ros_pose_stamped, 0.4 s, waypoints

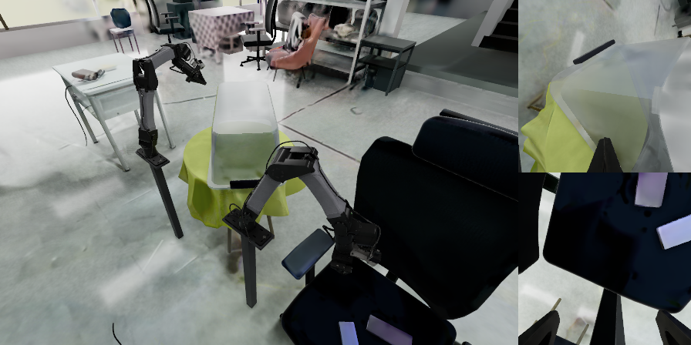R 143 -707 -28, 15 -21 -97, -95 -29 -8, 91. L 440 399 261, 51 -52 -69, 17 -73 67, 0. Camera -433 -795 820, 57 50 -65, 66 -75 0
right_pose: {position: {x: 0.1426, y: -0.7070, z: -0.0285}, orientation: {x: 0.795, y: -0.593, z: 0.122, w: 0.040}}
right_gripper: {position: 0.0910}
left_pose: {position: {x: 0.4396, y: 0.3986, z: 0.2612}, orientation: {x: 0.903, y: 0.171, z: 0.220, w: 0.328}}
left_gripper: {position: 0.0000}

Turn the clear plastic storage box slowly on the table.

right_pose: {position: {x: 0.1575, y: -0.6360, z: 0.0101}, orientation: {x: 0.805, y: -0.584, z: 0.101, w: -0.031}}
right_gripper: {position: 0.0920}
left_pose: {position: {x: 0.4726, y: 0.3992, z: 0.2574}, orientation: {x: 0.870, y: 0.196, z: 0.217, w: 0.396}}
